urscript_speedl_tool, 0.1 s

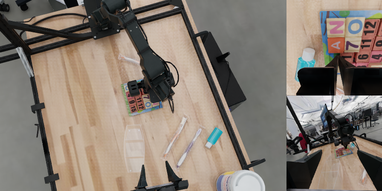R 41 971 51, -18 1 98, 95 28 17, 80. L 29 1140 381, -3 100 3, -96 -2 -26, 0. Camera 1156, 0 96 30, 100 0 0

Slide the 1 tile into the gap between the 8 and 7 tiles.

speedl(in_tool([0.000, 0.000, 0.000, 0.00, 0.00, 0.00]), a=5) # right
rq_move(0) # right
speedl(in_tool([-0.003, 0.023, -0.004, 0.00, 0.00, 0.00]), a=5) # left
rq_move(255) # left
